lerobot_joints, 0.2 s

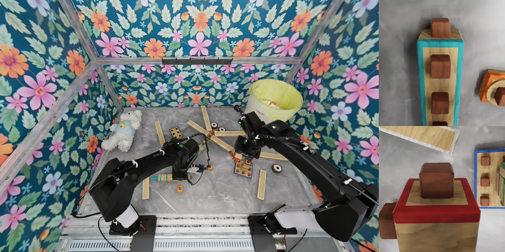R joints 26 82 80 -73 -1 49, 268 -176 202, 21 11 -97, -37 -91 -19, 31. L joints -44 97 67 -60 1 45, 211 104 77, -1 0 -100, -100 -2 1, 51. Camera -46 62 799, 62 0 -78, 0 -100 0
{"right_j1.pos": 25.7, "right_j2.pos": 82.1, "right_j3.pos": 80.1, "right_j4.pos": -72.7, "right_j5.pos": -1.0, "right_j6.pos": 49.1, "right_grip.pos": 34, "left_j1.pos": -43.8, "left_j2.pos": 96.5, "left_j3.pos": 67.1, "left_j4.pos": -60.1, "left_j5.pos": 0.8, "left_j6.pos": 45.0, "left_grip.pos": 56}

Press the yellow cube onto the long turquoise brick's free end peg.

{"right_j1.pos": 25.7, "right_j2.pos": 82.1, "right_j3.pos": 80.1, "right_j4.pos": -72.7, "right_j5.pos": -1.0, "right_j6.pos": 49.1, "right_grip.pos": 22, "left_j1.pos": -44.3, "left_j2.pos": 99.6, "left_j3.pos": 62.0, "left_j4.pos": -50.7, "left_j5.pos": 0.1, "left_j6.pos": 44.4, "left_grip.pos": 57}
